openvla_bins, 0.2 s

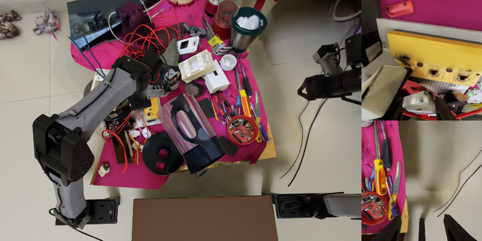R 416 -97 598, -4 0 100, 99 -10 4, 59. L -161 -74 711, -21 18 96, 29 95 -12, 43. Camera 730, 1 -29 -96

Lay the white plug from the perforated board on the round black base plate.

128 128 128 128 128 128 165 132 126 126 126 115 94 104
